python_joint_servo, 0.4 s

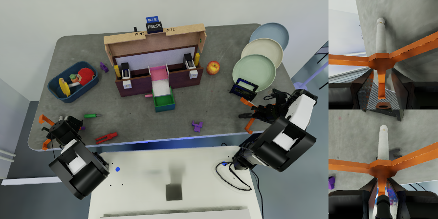R joints -46 69 47 -65 -26 -30, 182 -386 86, 32 27 -91, -22 -91 -35, 14. L joints 43 59 5 21 -15 73, 164 521 36, 39 74 -55, -17 -52 -83, 31. Camera -150 31 819, 47 -1 -88, -5 -100 -1
right.servo_j([-0.809, 1.210, 0.828, -1.138, -0.460, -0.520])
right.gripper.move(0.014)
left.servo_j([0.756, 1.037, 0.090, 0.367, -0.262, 1.267])
left.gripper.move(0.031)

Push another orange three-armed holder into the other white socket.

right.servo_j([-0.372, 0.922, 0.696, -0.960, -0.188, -0.228])
right.gripper.move(0.000)
left.servo_j([0.758, 1.038, 0.089, 0.377, -0.257, 1.271])
left.gripper.move(0.000)
